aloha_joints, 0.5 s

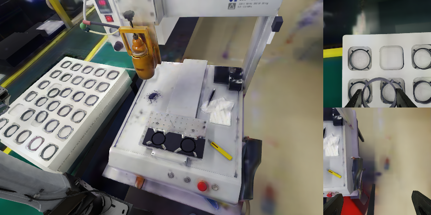R joints -12 76 97 -83 -6 -12, 274 -294 320, 48 0 -88, 2 -100 0, 92. L joints 66 98 86 -51 -9 -15, 149 646 186, 4 47 -88, 99 -12 -2, 46. Camera 58 -17 522, 51 31 -80, 32 -93 -15
[1.148, 1.716, 1.506, -0.886, -0.159, -0.262, 0.50, -0.214, 1.326, 1.699, -1.454, -0.104, -0.207, 1.00]

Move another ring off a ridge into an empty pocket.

[1.125, 1.904, 1.651, -0.834, -0.168, -0.294, 0.42, -0.214, 1.326, 1.699, -1.454, -0.104, -0.207, 1.00]
